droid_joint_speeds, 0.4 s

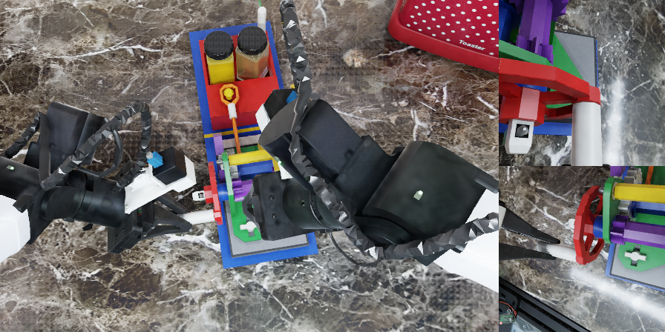R joints 54 80 80 -58 -6 42, 192 -14 232, 22 49 -85, 28 -86 -42, 30. L joints -20 77 45 -37 48 45, 205 94 123, -4 -78 -62, -96 -15 25, 15. Camera 1 -2 853, 36 1 -93, 0 -100 -1

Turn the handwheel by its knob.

[0.00, 0.00, 0.00, 0.00, 0.00, 0.00, 0.67, 0.06, 0.21, -0.11, 0.22, 0.02, 0.06, 0.86]
